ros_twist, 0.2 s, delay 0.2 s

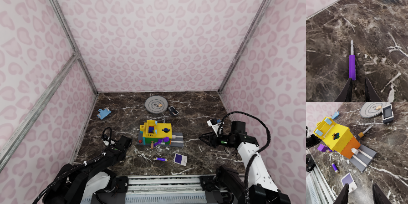R 206 -226 162, 44 72 -55, 57 -69 -45, 34. L 210 331 34, 53 51 -68, 72 -69 4, 22. Camera -140 64 874, 66 -1 -75, -2 -100 0

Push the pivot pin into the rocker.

right_twist: {linear: {x: 0.000, y: 0.000, z: 0.000}, angular: {x: 0.00, y: 0.00, z: 0.00}}
right_gripper: {position: 0.034}
left_twist: {linear: {x: 0.003, y: 0.020, z: -0.024}, angular: {x: 0.02, y: 0.05, z: 0.05}}
left_gripper: {position: 0.022}
